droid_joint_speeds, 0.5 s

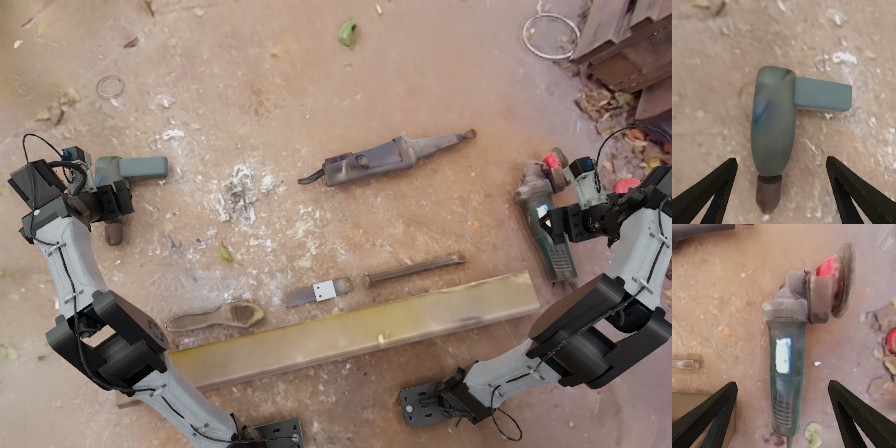R joints -56 110 89 -57 -21 -55, 281 -504 121, 40 4 -91, 4 -100 -2, 92. L joints 24 136 118 -42 13 19, 545 404 90, 54 -1 -84, 2 -100 2, 91. Camera 99 10 949, 31 -7 -95, -23 -97 0

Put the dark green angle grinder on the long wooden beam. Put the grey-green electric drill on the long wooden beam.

[0.10, 0.20, -0.21, 0.47, 0.04, 0.17, 0.00, -0.02, 0.38, 0.29, 0.14, 0.06, 0.05, 0.00]
